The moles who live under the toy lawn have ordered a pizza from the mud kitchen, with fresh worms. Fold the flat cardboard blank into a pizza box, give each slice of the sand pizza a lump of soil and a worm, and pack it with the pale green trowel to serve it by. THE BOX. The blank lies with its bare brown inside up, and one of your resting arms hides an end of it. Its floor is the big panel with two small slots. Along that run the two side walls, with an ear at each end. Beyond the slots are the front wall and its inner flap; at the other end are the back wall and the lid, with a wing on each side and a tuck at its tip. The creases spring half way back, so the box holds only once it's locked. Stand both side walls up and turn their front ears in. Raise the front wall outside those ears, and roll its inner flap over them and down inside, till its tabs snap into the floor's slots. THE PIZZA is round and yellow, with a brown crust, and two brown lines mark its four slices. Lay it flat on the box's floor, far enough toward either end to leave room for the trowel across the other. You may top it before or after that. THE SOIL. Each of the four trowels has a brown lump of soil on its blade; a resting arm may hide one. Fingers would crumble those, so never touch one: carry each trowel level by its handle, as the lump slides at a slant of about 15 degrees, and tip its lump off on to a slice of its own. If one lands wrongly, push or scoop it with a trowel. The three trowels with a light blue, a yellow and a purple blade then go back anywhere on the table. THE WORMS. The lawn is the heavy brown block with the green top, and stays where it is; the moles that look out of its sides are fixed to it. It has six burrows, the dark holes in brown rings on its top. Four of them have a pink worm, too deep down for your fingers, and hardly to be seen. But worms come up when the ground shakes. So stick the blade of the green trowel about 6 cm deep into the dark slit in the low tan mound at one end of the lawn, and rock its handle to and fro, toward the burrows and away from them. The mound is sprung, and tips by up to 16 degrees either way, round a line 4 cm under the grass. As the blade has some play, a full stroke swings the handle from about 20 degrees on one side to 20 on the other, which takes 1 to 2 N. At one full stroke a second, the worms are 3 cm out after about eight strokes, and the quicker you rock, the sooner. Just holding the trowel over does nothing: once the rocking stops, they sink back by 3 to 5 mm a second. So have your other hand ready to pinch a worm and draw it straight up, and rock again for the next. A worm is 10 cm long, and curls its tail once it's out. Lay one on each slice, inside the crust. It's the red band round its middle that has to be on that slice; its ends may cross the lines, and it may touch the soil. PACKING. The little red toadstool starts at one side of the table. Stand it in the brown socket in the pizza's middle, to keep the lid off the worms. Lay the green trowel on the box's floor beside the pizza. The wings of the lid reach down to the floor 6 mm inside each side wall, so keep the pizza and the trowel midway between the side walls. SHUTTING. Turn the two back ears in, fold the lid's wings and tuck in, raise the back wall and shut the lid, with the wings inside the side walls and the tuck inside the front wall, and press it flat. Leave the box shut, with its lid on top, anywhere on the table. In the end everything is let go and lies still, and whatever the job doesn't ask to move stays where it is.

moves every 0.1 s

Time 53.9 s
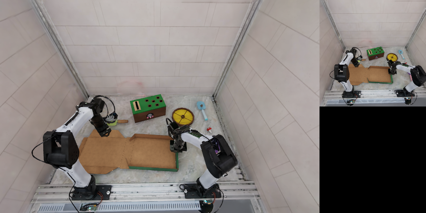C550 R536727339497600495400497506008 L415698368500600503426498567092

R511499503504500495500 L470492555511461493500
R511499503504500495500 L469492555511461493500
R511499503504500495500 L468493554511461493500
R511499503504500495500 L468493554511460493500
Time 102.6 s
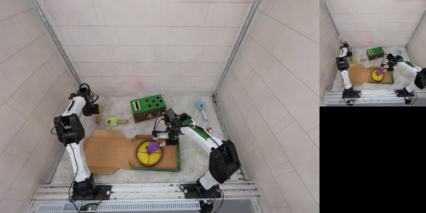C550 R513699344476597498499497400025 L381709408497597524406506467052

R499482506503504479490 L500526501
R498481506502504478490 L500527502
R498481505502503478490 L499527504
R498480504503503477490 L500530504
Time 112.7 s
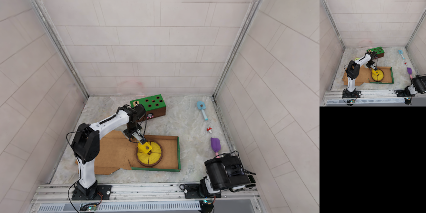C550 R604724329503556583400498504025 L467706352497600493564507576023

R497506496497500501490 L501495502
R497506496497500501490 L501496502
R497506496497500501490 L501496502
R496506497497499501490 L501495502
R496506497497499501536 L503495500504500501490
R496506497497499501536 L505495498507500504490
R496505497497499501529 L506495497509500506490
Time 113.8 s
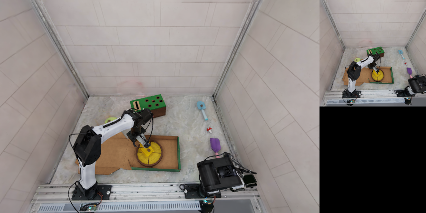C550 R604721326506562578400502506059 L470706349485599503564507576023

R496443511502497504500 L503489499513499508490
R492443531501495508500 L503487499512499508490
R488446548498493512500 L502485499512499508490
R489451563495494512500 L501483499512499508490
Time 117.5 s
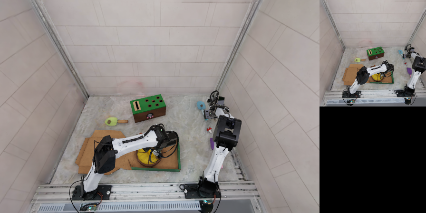C550 R605720413503588547400506495059 L482693343449572547563494577023

R494497504502498503500
R492495507504497504500
R491494508504496505500
R490494508504496505500
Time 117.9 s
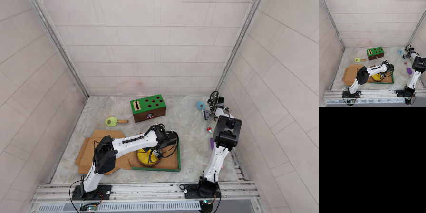C550 R605721412504589545400507496059 L482693343449572547563494577023

R491493509505496505500
R491493509505496505500
R490493509505496505500
R490493509505496505500
R490493509505496505500
R490492510505496505500
R490492510505496505500
R490492510505496505500
R491492510505496505500
R491492510505496505500
R492493509505497505500
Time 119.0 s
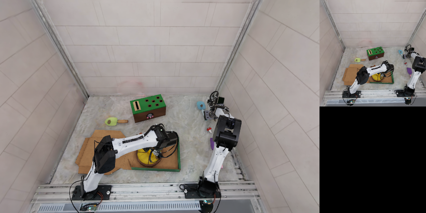C550 R605721412503589545400506495059 L482693343449572547563494577023

R493493509505497504500
R493493509504497504500
R494493509504497503500
R494493509504497503500
R494493509504497503500
R494493509504498503500
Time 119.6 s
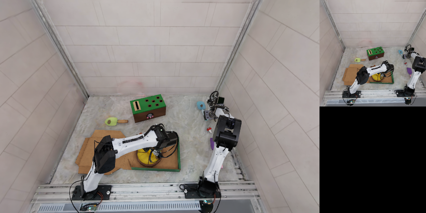C550 R604721412502589546400505495059 L482693343449572547563494577023

R494493509504497503500
R495493508504498503500
R496493508504498503500
R496493508504498502500
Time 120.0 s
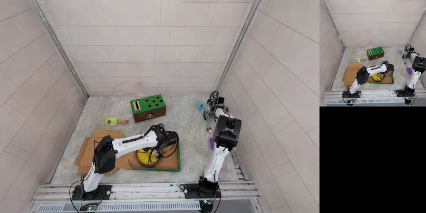C550 R604721412501589546400504494059 L482693343449572547563494577023

R496493508504498502500
R497493508504498502500
R497493508504498502500
R497493508504498502500
R497493508504499502500
R497493508504499501500
R498493508504499501500
R498493508504498501500
R498493507504498501500
R498495505503499501500
R499498502501500500500
R500500500
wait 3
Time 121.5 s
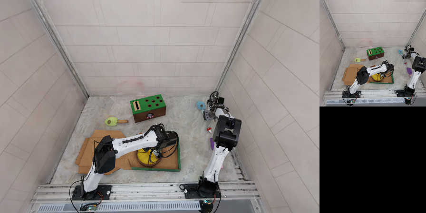C550 R604721412501589546400504494059 L482693343449572547563494577023

R500498502
R500498502
R500497502
R499498501
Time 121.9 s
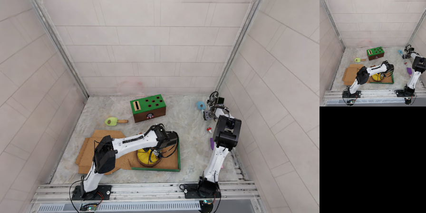C550 R604721412501589546400504494059 L482693343449572547563494577023

R499498501
R499498501
R500496502
R500496502
R500496502
R500496502
R500496502
R486480525511494507500 L489496496497500506490
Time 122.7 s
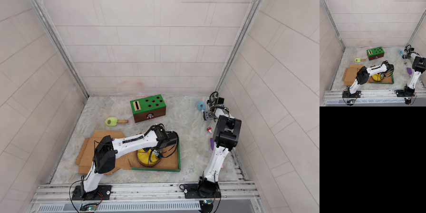C550 R603722412500589546400503494059 L482693343449572547563494577023

R473463548522488513500 L476493491495502511490
R476465546521489512500 L476493491495502511490
R482476534515491508500 L477493492496501511490
R487495515506495505500 L481489494497501508490
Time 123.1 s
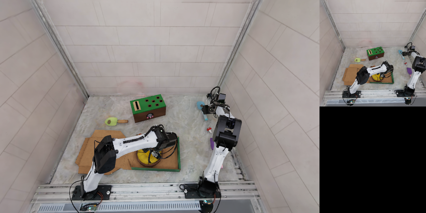C550 R599711423489579561401497486059 L481695342447571546564497577023

R491505506501497504500 L482488494497501507490
R493506506500498503500 L483488494497501507490
R494507505500498502500 L483488494498501507490
R495507505 L483488494498500507490
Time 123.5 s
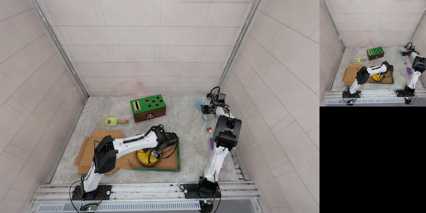C550 R598711424488578561401496485059 L481695342447571546564497577023

R495506505 L483488494498500507490
R495505505 L483488494498500507490
R495505505 L483488494498501507490
R495504505 L483488494498501507490
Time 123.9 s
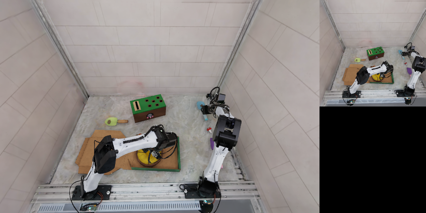C550 R597712424487578561401495485059 L480695342447571546564497577023

R496502505 L483488494498501507490
R496501505 L484488495498500507490
R497501505 L484488495498500507490
R497501505 L484488495498500507490
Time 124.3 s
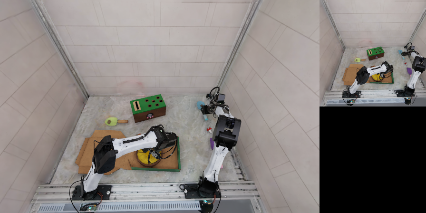C550 R597712424487578561401495485059 L480695342447571546564497577023

R497501504 L484488495498500507490
R498500503 L484488495498501507490
R498500503 L484488495498501507490
R498500503 L484489495498500507490
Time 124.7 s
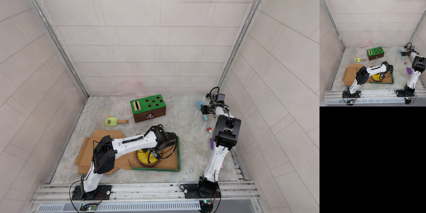C550 R597712424486578561401495484059 L480694342448571547564497577023

R498500503 L485490495497500507490
R498500503 L485491495497500508490
R499500503 L485491495497501508490
R499500502 L485491495497501508490
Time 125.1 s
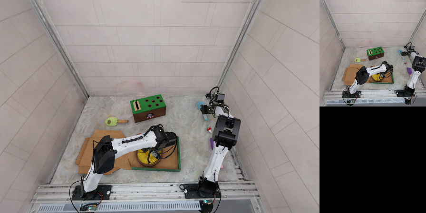C550 R596712425486578561401495484059 L480694342448571547564497577023

L485491495497501508490
L485491495497500507490
L485491494497500507490
L485491494497500507490
L486492494497501507490
L486492494497501508490
L486493494497501508490
L486493494497500508490
L486493494497500508490
L486493494497500508490
L486493494497500508490
L486493494497500508490
L486493494497500508490
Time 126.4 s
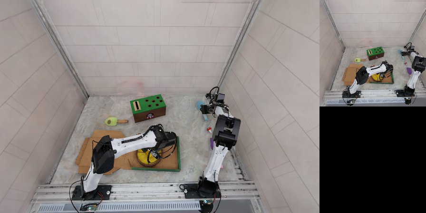C550 R596712425486578561401495484059 L480693342448571547564497577023

L486493494497500508490
L487492495497500507490
L487493495497500507490
L487494495497500508490
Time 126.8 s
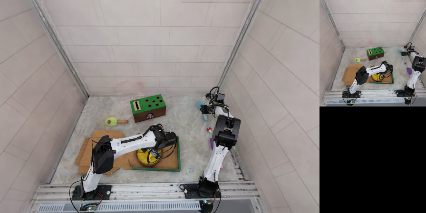C550 R596712425486578561401495484059 L480693342448571547564496577023

L487494495497500508490
L487494495497500508490
L490496496498500506490
L497499498499500502490
L500500500500500500490
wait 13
L494494506492500493490
L487488511485499487490
L480486517481496481490
L480488520481493477490
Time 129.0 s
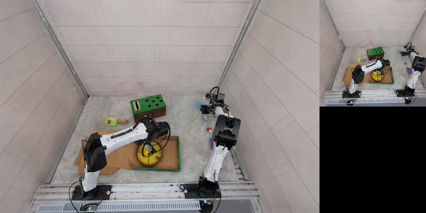C550 R596712425486578561401495484059 L471687346451580535559501581023

L481500521485487477490
L482509523489482477490
L481513526494477477490
L479512529497473477490
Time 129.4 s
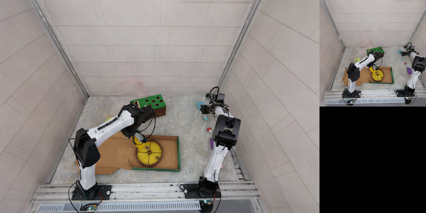C550 R596712425486578561401495484059 L457686352457589512540506591023

L479512532500471476490
L480512536502469476490
L480512539504468476490
L481511542505467477490
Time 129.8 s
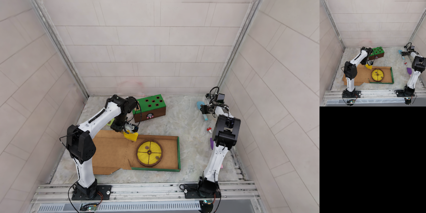C550 R596712425486578561401495484059 L441688358467594494508509599023

L482512545507467477490
L483514548509467478490
L483520547509467480490
L484523548511467481490
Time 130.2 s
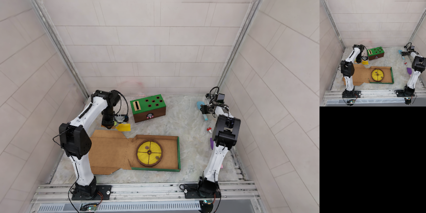C550 R596712425486578561401495484059 L427688364483597485473510596023

L484523552514466482490
L483522556517465483490
L482523560519465484490
L481524562521464486490
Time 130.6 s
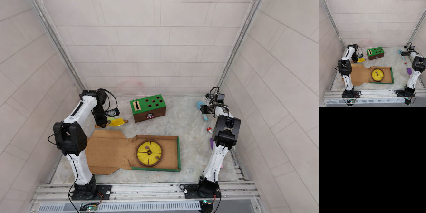C550 R596712425486578561401495484059 L416691369497599484442511580023

L480523564522464487490
L478523565523464488490
L477524565523464489490
L475525566523464491490
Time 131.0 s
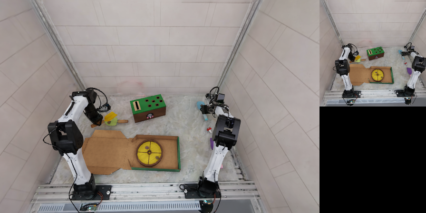C550 R596712425486578561401495484059 L405694376506600493417509555023

L475524567524464492490
L474522569525464494490
L474522570525463495490
L473522572524463497490
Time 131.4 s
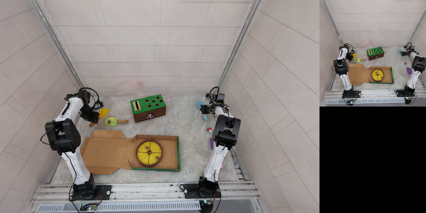C550 R596712425486578561401495484059 L395698384507600504403506523023

R503505495498501499500 L473524575522462498490
R506509490495503497500 L472525577520461499490
R508513486493504496500 L472523578520463501490
R510518481491505495500 L472520576520466503490
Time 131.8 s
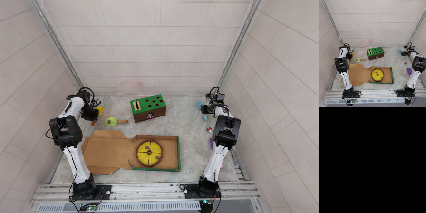C550 R597713425488579561401496485059 L388706393505600508401506488023

R509523480491505496500 L476522567520473503490
R508527480491504497500 L480525560519479503490
R506528485493503498500 L485529552518486503490
R505528490495503498500 L488531549518492502490
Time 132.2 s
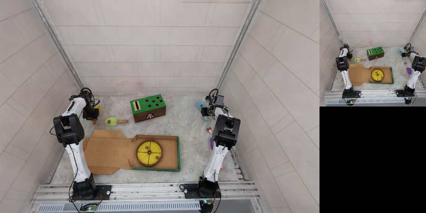C550 R598718422491582557401498488059 L384712398500599510405503470023

R505531493496502498500 L490535546518495502490
R504533494496502498500 L491538543517497502490
R504524495497502498500 L492530543517498502490
R504516495498502498500 L491520544517499502490
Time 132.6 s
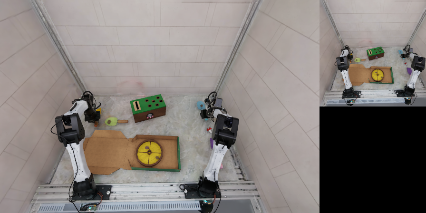C550 R599725421492583555401498488059 L383720399500599510405503468023

R503509495 L492511544517499502490
R502507495 L492511541516499502490
R502508493 L493511540516499502490
R502508492497501499500 L493510540516499502490
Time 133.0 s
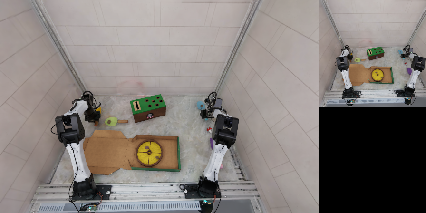C550 R599725421492583556401499489059 L383720399499599511405503468023

R501507493 L493510539515499501490
R501505495 L493510539515499501490
R501505495 L493510539515499501490
R501504495 L493509540516499501490
R501505495 L493509540516499501490
R501505495 L493509540516499501490
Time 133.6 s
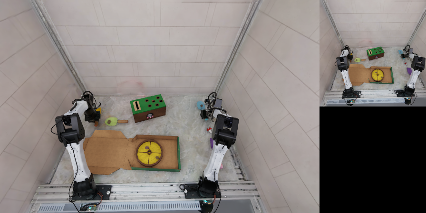C550 R599726421493583556401499489059 L383720399499599511405503468023

R501504495 L493510540516499501490
R501504495 L493510540516499501490
R501504495 L494509538515499501490
R501504495 L494508536514499501490
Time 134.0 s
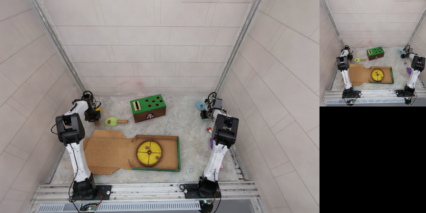C550 R599726421493583555401499489059 L383721401499599513406503467023

R501504495 L495508535514499501490
R501503496 L495507535514499501490
R500503496 L495507535514500501490
R500504496 L495508534513500501490
R500503496 L495508534513500501490
R500503496 L495507534513500501490
R500503496 L495507534514500501490
R500503496 L495507534514500501490
R500503496 L495508534513500501490
R500503496 L495508534513500501490
R500503496 L495507534513500501490
R500503496 L495508534514500501490
R500500500500500500500 L500500500500500500490
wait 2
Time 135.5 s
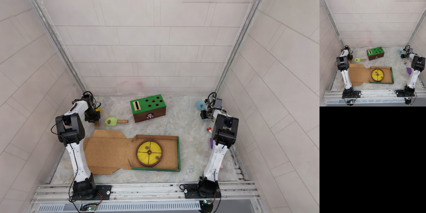C550 R600726421493583556401499489059 L383721399499599510406502467023

L499501507503500500490
L499501512505500500490
L499501510504500500490
L500500504502500500490
L500500501500500500490
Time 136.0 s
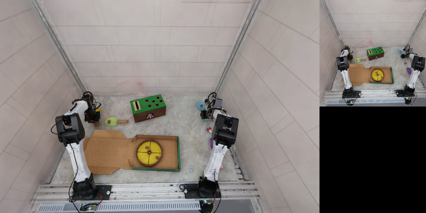C550 R600726421493583556401499489059 L383721398499600509406502467023

hold
hold
L499500504
L499501506
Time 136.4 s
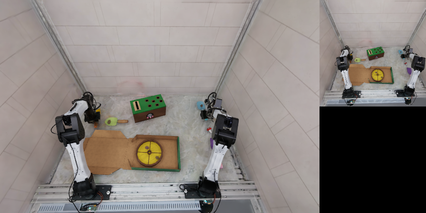C550 R600726421493583556401499489059 L383721397499600507406501467023

L499501506
L499501506
L499501506
L499500506
L499500506
L499501506
L499500506
L499500506
L499500506
L499500506
L499501506
L499500506
L499500506
L499500506
L499500506
L499501506
L499501506
L499500506
L499500506
L499500506
L499500506
L499500506
L499500506
L499500506
L499500506
L499500506
L499500505
R500502500499500500460 L499500505503500500534
R500504500498500500460 L499500505503500500534
R498504500499500501460 L499500505502500501527
